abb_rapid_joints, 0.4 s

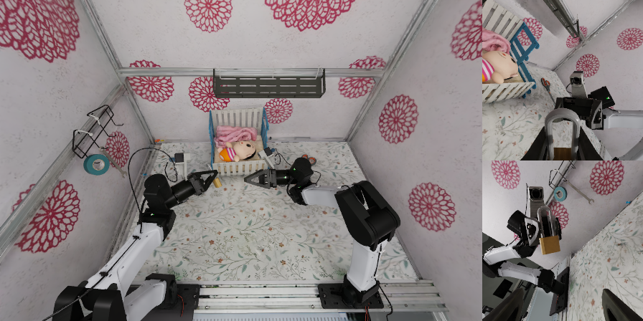R joints 25 115 60 65 -70 64, 334 30 221, -10 99 6, 59 11 -80, 80. L joints -4 66 33 29 46 -44, 329 156 270, 63 -77 -5, -51 -47 72, 28. Camera -57 52 804, 64 1 -77, 0 -100 -1
T_ROB_R: MoveAbsJ [25.2,114.5,59.7,64.5,-70.0,63.5], vmax, fine, tool0;
T_ROB_R: g_MoveTo 80.3;
T_ROB_L: MoveAbsJ [-3.8,66.1,33.0,28.8,46.3,-44.4], vmax, fine, tool0;
T_ROB_L: g_MoveTo 28.0;

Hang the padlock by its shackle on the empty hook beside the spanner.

T_ROB_R: MoveAbsJ [21.2,108.9,55.5,45.4,-57.1,53.4], vmax, fine, tool0;
T_ROB_R: g_MoveTo 55.3;
T_ROB_L: MoveAbsJ [-2.8,60.7,38.9,8.9,26.0,-35.9], vmax, fine, tool0;
T_ROB_L: g_MoveTo 0.0;
